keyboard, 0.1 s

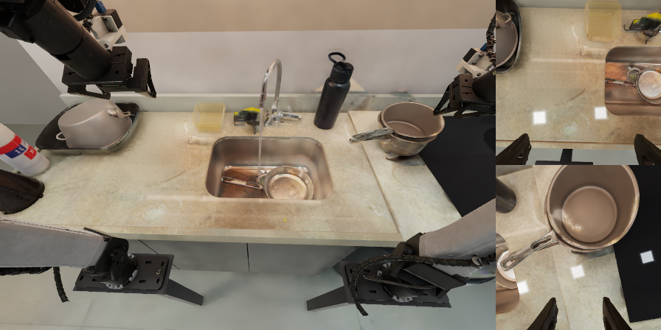R 480 318 402, 4 93 37, 97 5 -22, 44. L -246 226 365, 1 89 46, 100 -1 -1, 93. Camera 712, -2 79 62, 100 2 0

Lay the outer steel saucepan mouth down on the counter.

R> d7 f5 w5 e1 x1
